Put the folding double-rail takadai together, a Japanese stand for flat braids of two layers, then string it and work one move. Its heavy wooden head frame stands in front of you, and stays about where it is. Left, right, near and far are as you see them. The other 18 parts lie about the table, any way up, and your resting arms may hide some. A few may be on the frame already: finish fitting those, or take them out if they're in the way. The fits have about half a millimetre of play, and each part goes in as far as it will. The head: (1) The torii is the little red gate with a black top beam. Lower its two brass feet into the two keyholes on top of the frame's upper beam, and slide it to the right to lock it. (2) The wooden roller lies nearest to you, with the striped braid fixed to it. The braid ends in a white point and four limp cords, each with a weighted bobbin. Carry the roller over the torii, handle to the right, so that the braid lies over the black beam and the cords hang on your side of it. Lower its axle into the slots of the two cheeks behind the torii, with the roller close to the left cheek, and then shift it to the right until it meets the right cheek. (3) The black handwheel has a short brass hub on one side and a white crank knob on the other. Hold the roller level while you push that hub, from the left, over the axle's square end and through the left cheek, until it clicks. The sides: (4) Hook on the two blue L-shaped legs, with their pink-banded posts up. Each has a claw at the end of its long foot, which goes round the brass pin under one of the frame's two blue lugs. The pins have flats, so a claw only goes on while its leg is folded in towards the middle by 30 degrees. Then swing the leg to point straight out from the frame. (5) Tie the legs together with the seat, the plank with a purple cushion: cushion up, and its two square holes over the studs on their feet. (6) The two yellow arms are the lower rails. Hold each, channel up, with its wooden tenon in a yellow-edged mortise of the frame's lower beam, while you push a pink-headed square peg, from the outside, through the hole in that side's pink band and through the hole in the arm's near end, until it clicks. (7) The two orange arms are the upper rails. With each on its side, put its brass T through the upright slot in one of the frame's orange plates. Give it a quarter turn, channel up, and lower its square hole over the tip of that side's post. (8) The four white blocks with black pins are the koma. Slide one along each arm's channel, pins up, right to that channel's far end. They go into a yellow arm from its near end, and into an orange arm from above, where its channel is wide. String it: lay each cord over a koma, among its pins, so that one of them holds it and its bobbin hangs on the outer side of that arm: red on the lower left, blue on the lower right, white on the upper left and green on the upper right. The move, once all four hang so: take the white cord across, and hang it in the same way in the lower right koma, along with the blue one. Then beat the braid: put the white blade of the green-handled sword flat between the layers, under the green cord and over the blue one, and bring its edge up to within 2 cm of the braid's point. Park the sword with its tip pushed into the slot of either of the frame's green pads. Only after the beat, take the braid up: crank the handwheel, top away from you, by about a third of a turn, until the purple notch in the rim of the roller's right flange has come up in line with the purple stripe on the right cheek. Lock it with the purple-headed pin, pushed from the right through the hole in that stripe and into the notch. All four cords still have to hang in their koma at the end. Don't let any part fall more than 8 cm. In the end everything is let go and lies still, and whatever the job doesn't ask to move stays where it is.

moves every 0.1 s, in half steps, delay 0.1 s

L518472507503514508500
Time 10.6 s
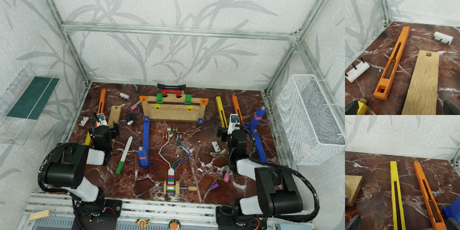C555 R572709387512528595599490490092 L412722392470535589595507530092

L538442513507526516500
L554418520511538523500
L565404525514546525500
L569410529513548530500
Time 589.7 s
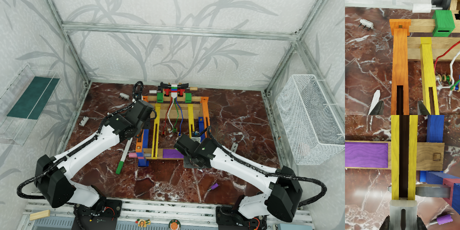C555 R524711338500595531600500499026 L465689381501569572600498500036

R499500516
R499500513
R499500513
R499500518
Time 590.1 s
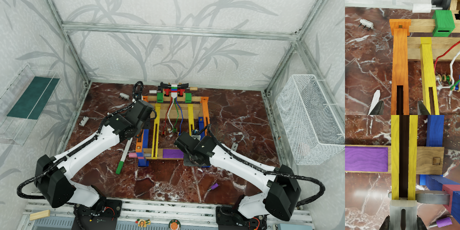C555 R524711340500595530600500500026 L465689381501569572600498500036

R499500518
R499500521
R499500524
R500500523
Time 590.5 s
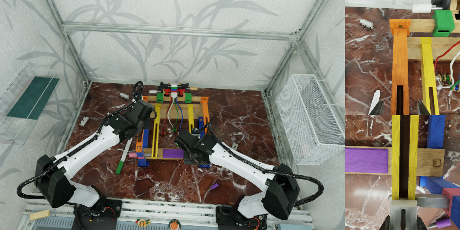C555 R524711341500596529600500500026 L465689381501569572600498500036

R500500525
R500500528
R499500527506502500500
R499500524506502500500
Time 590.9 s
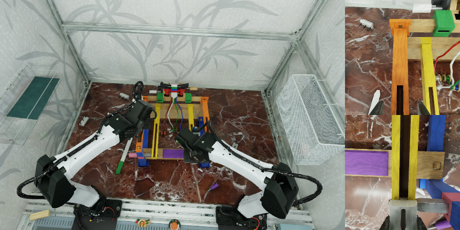C555 R524711343499596528600500501026 L465689381501569572600498500036

R500500520506502500500
R499500518507502501500
R500500517507502501500
R500500517506502500500
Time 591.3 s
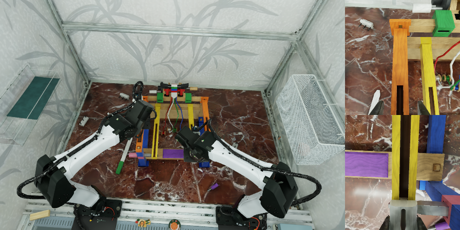C555 R524711343499596528600500501026 L465689381501569572600498500036

R500500517506502500500
R499500516506502500500
R499500516507504501500
R499500516507504501500
R499500516506504500500
R499500516506504500500
R500500517506504500500
R499500516506504500500
R499500516506504500500
R499500516507502501500
R500500514506502500500
R500500514506504500500
R500500514506504500500
R500500514506504500500
R500500514506504500500
R500500514506502500500
R500500514506502500500
R500500514506502500500
R500500514506502500500
R500500514506502500500
R500500520506502500500
R500500525506502500500
R500500531506502500500
R500500534506502500500
R499500530
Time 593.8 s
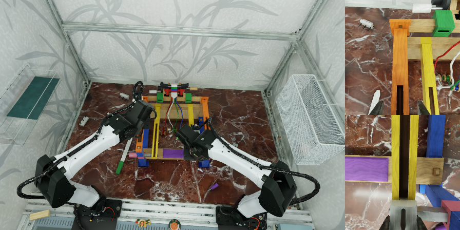C555 R524711346499596529600501500026 L465689381501569572600498500036

R500500525
R500500525
R500500523
R500500523
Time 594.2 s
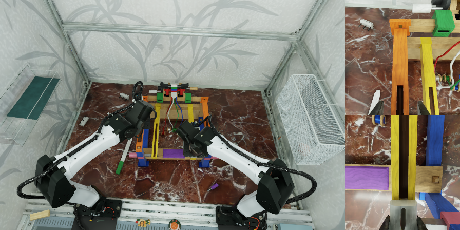C555 R524711350499595530600501499026 L465689381501569572600498500036

R500500520
R500500520
R500500517
R500500517
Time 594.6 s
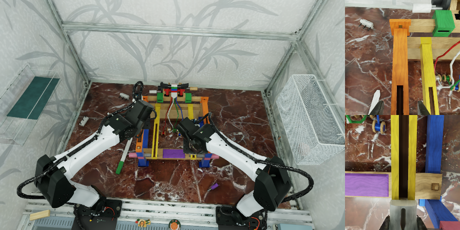C555 R524711353500595531600501499026 L465689381501569572600498500036

R500500517
R500502517
R500500517
R500500517
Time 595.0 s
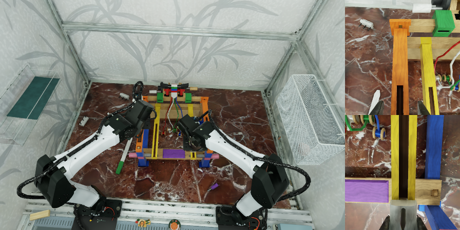C555 R524711356500595531600501499026 L465689381501569572600498500036

R500500517
R500502514
R500500514
R500500514
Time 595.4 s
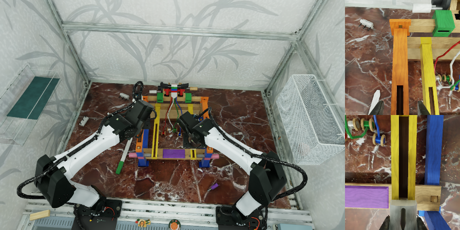C555 R524711359500595531600500499026 L465689381501569572600498500036

R499500516
R499500516
R500500514
R500500514
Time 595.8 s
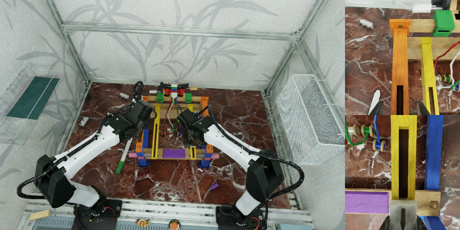C555 R524711363500595531600500499026 L465689381501569572600498500036

R500500514
R500500514
R500502514
R500502514
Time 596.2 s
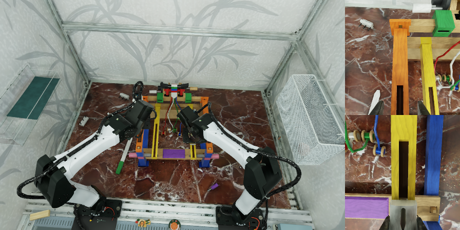C555 R524711365500595532600500499026 L465689381501569572600498500036

R500500514
R500500514
R500500514
R500500514
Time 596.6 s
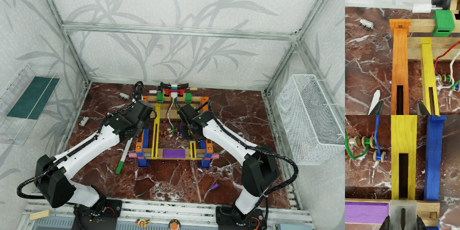C555 R524711369500595532600500499026 L465689381501569572600498500036

R500502514
R499500513
R499500513
R500500511
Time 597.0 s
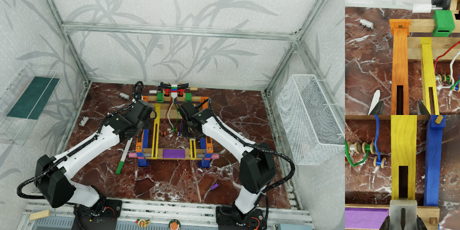C555 R524711372500595532600500499026 L465689381501569572600498500036

R500500511
R500500511
R500502511497498500500
R500500511
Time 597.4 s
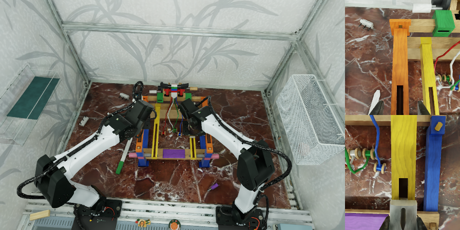C555 R524711375500595532600500499026 L465689381501569572600498500036

R500500511
R499500513
R500502511
R500500511
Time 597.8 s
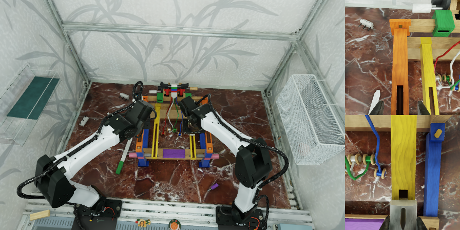C555 R524711378500595532600500499026 L465689381501569572600498500036

R500500511
R500500511
R500500511
R500502506
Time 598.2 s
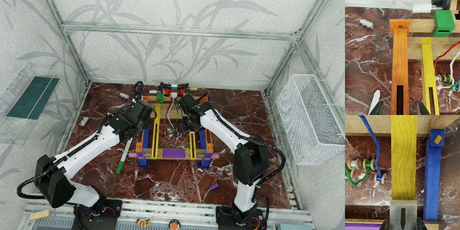C555 R524711380501595532600500499026 L465689381501569572600498500036

R500502506
R500500506
R500500506
R500500506
R500500506
R500500506
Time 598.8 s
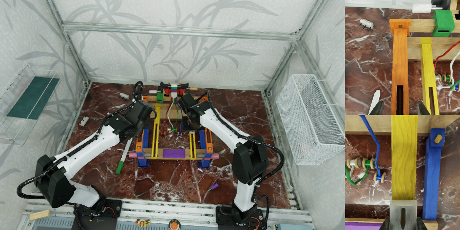C555 R524711380501595531600500500026 L465689381501569572600498500036

R500500506
R500500506
R500500506
R500500506
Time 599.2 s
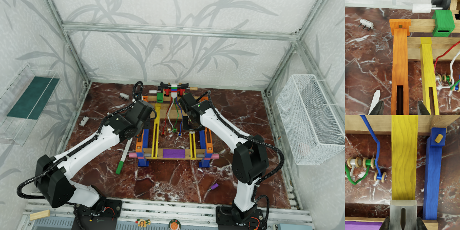C555 R524711380500595530600500500026 L465689381501569572600498500036

R500500506
R496500496500500500500 L482476501500498500518
R494502486496498501500 L463452503501496501518
R493500482494498503500 L456436502503496500511
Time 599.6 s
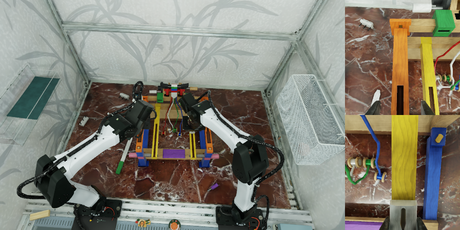C555 R524711380500595530600500500026 L464688381500569572600499501053

R493500482494498503514 L435448506503494500500
R493502482494498503514 L422472505503496500500
R491502480493498501509 L411494507500496503500
R493482473494498500500 L417518507500498503500
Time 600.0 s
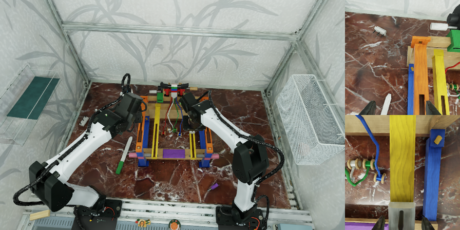C555 R524711381499595530600501499039 L452681384495567574600498508054

R493460470 L427532512
R497444466496498499500 L434538516503504500500
R501458462494498497500 L460518514504506499500
R507454448493500496511 L465514516508506497500
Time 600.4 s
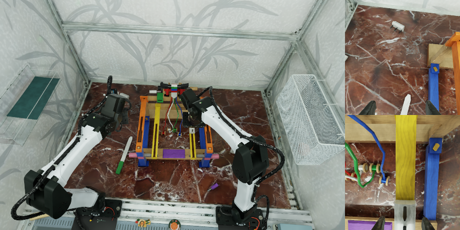C555 R524704382498594534600502499039 L438689385490570571599502513054

R510442436493504496511 L459518519510506496500
R508416432496506499506 L441532517508504497500
R504426439 L459520516508506497500
R512424431500508503500 L468516516510510499500
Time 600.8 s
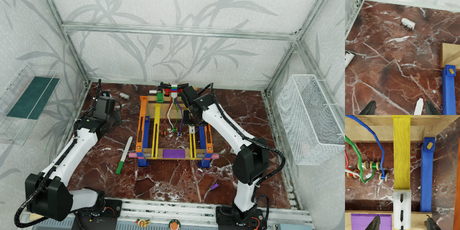C555 R524697380499594534600502497049 L428695386488570570599501515054

R521426422499510504500 L465516516513510499500
R525418415500512506500 L448528516513508499500
R518428425500510506500 L460518514511506497500
R535440433503514511500 L465516516513510499500
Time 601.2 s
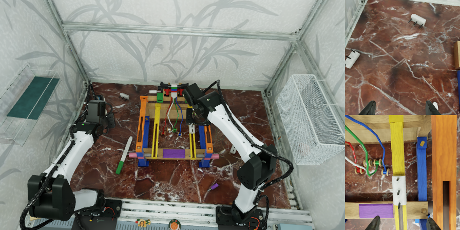C555 R527686375499593538600505492049 L419702386488570570599501516054

R553456440504516516500 L460518517514512497500
R569462442506518520500 L445534513513512499500
R549472453504514518500 L463522511511510500500
R544490467504512518500 L469520514511514500500
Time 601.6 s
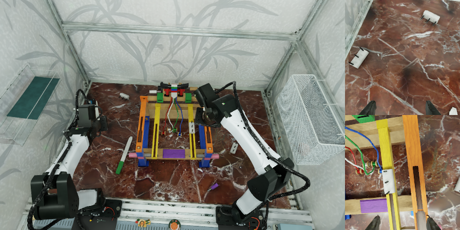C555 R538679370498590544598511483049 L409707386487570571599501517054

R545514477503510517500 L466524517513516499500
R562532480501512518500 L448540513510514499500
R544518481503506517500 L463532511508512500500
R532516484506502511500 L469526517511516500500
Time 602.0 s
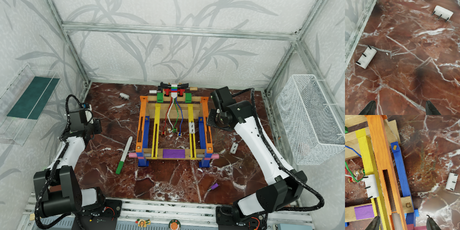C555 R551683369498589545595516472049 L401714386489570571599500516054

R527528487504500507500 L463522520514516500500
R542548486500504503500 L448534519514516500500
R532538484 L460528514511514500500
R525538486501502499500 L470520521513516501500
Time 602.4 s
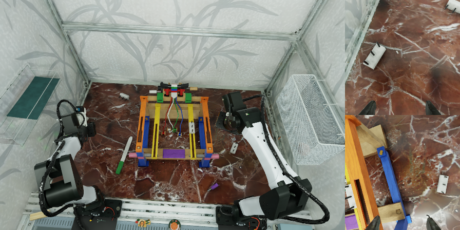C555 R560689369502589545593515467049 L393721386491569571599499514054

R524542484501500496500 L469514528514516503500
R537558480500504492500 L458520531513514501500
R531544483500504492500 L466512526513512501500
R528546483501504490500 L470498533514514503500
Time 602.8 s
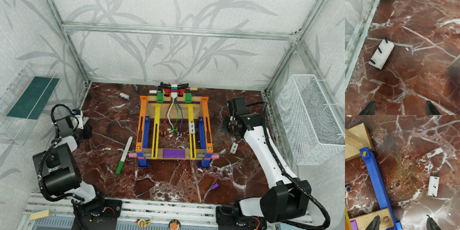C555 R566698368507590544592511463049 L387729387494570571599497512054

R525550483504504490500 L470486544518514504500
R534568477501506487500 L461490548518512504500
R523548480501504490500 L472490537514510503500
R518548484504504493500 L478488534514508503500
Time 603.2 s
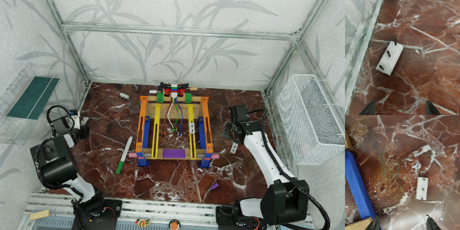C555 R572708367515590542591504459049 L381731391495569572600498510054

R515552484507504493500 L479484535514510503500
R518560479504506493500 L478486537514508503500
R514556477503504494500 L480488531511508503500
R510544484507504496500 L486486526511508503500
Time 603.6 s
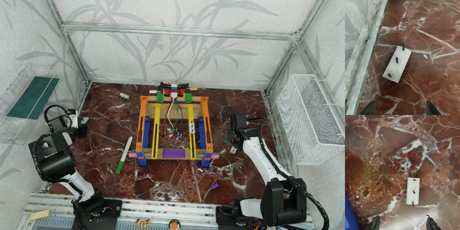C555 R575717365520589542590501456049 L379732394495568573600498509054

R506540483506502497500 L490484524511508503500
R501528484 L490484521511506503500
R500520486506500500500 L493484518510506501500
R500518486 L493482518510506501500
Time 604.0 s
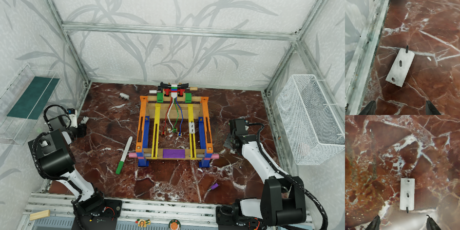C555 R577722364522587543589500455049 L378733394495568574600498508054

R499522482503500500500 L493482518510506501500
R497522480 L494484517510506501500
R494516483 L499486516508506500500
R494516480500500500500 L499484516510506501500
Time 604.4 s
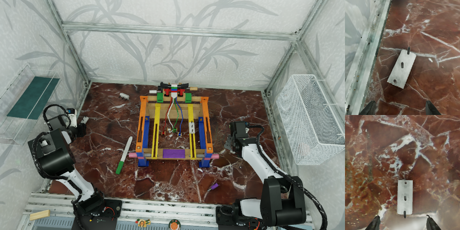C555 R578725364523587544589500454049 L377733395495567574600499508054

R494518480 L499484516510506501500
R494518480 L499484516510506501500
R494516480 L497484514508506500500
R493514482 L499484516508506500500
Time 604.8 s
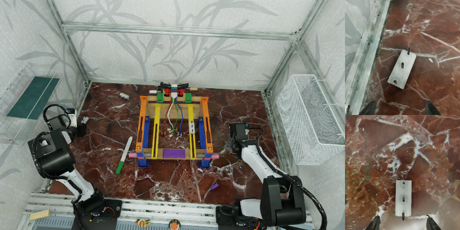C555 R579726363524586545588500453049 L377733395495567574600499508054

R493512482 L497484514508506500500
R493512479 L499486513508506500500
R493512479 L499486513508506500500
R491512477 L499486513508506500500
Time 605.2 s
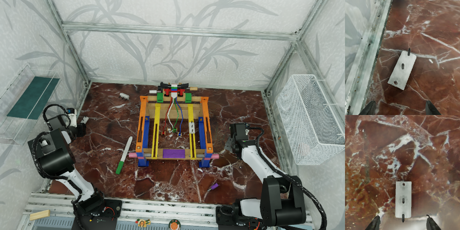C555 R579727364524586545588500453049 L377732395495567574600499508054

R490512479 L499486513508506500500
R490510479 L499488513508506500500
R491510480 L499486513508506500500
R491510480 L499488513508506500500
R490510479 L500486511507504501500
R490510479 L499486513507504501500
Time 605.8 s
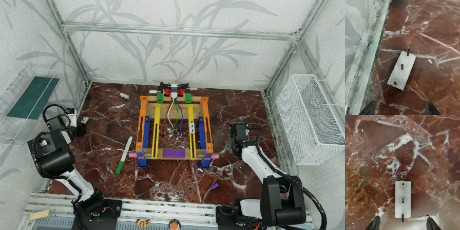C555 R579727364524586545588500453050 L377732395496566575600498507054

R490510479 L499488510507504501500
R491510480 L499488510507504501500
R490510479 L499488510507504501500
R493508482 L499488510506504500500
R493504484 L499488510506504500500
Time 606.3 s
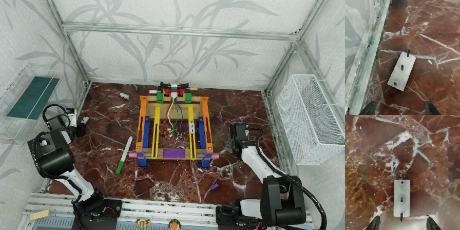C555 R579728363524586544588500453050 L377732396496566575600498507054

R493504484 L499490510504504501500
R491504486 L499492507
R491504486 L500494506
R493504484 L500494506
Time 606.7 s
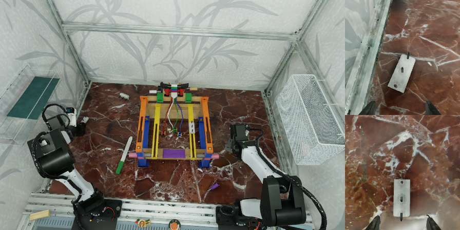C555 R579728363524586544588500453050 L377731396496565576600499506054

R493504487 L500494506
R493504487 L500494506
R493504487 L500494506
R493504487 L500494506
R491504486 L500494506
R493502487 L500496503
R493502490
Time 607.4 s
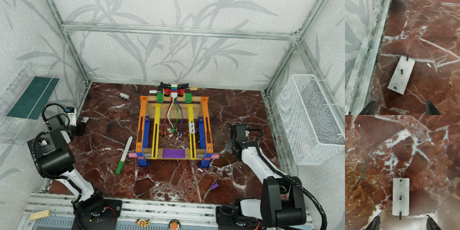C555 R579728362524586544588500453050 L377731397497565576600499505054

R493502493
R493504493
R493504493
R493504493
R493504493
R493504493
R494504492
R496502493
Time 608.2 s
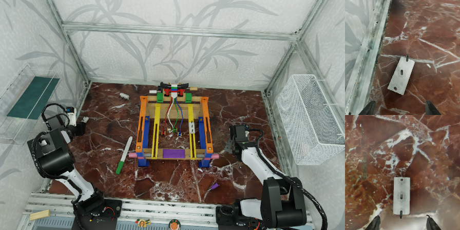C555 R579728362524586545589500454050 L377731397497564576600499505054

R497500494
R499500496
R499502496
R499500496
R499500496
R499500496
R499500496
R499500496
R499500496
hold
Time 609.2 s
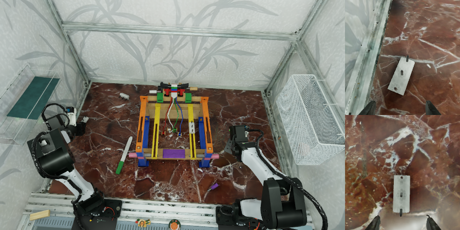C555 R579728361524587544589499454050 L377731397497564576600499505054

hold
hold
hold
L500512514
L500524528500498503500
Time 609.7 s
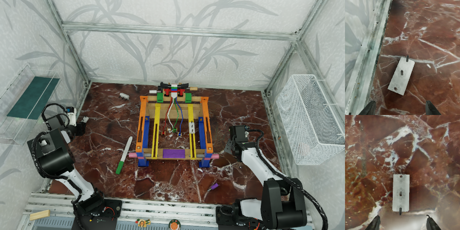C555 R579728361524587544589499454050 L377731397497564576600499505054

L500534540
L499528541
L494514537503494503500
L490504533504492504500
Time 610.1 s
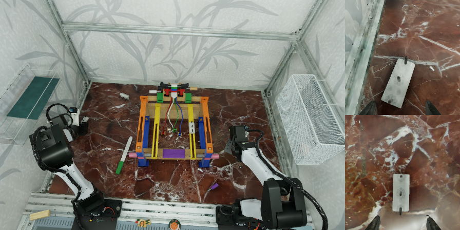C555 R579728361524587544589499453050 L377737401498566576600499504054

L492504528503492503500
L494506525501494501500
L494506520
L494506517
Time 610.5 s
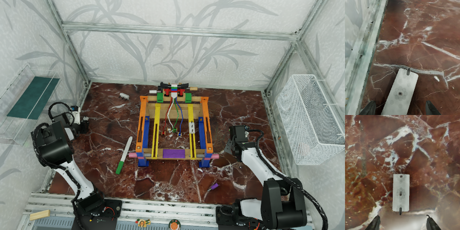C555 R579728361524587544589500453050 L376739405497565576600499505054

L496506518
L497508520
L499508518
L497506514
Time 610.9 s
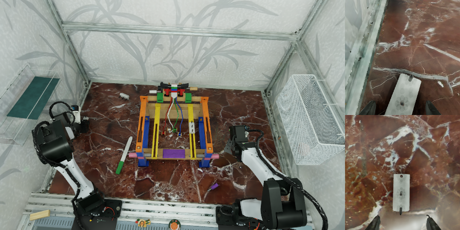C555 R579728361523587544589500454050 L376740407497565576600499505054

L496502510
L499500507
L499500504
L499500504
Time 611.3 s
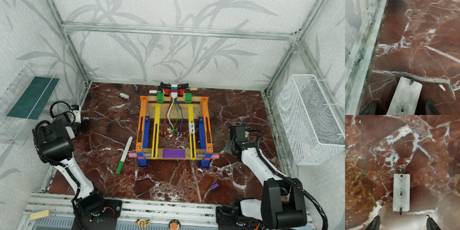C555 R579728361523587544589500454050 L376740407497564577600500505054

L499500504
L499500504
L499502504
L499500504
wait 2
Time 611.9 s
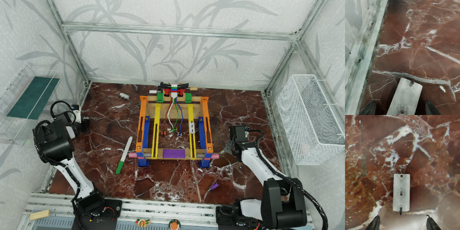C555 R579728361523587544589500454050 L376740408496564576600500506054

hold
hold
R503508506
R504518510501502499500
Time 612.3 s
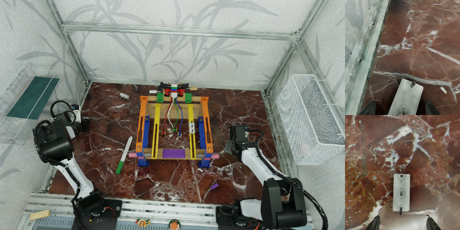C555 R579728361523587544589500454050 L376740408495564576600500507054

R506524514
R507532518
R509534520
R510532521
